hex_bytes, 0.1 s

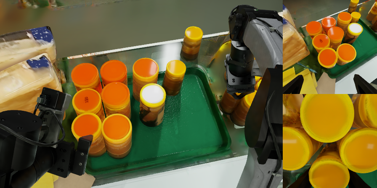R 276 627 416, 22 98 -1, -10 1 -100, 59. L -148 486 211, 22 66 71, 95 0 -30, 92. Camera 728, 0 85 53, 100 0 0

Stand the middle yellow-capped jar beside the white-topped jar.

8077FC7CA8118167F68B2800800800800800800000
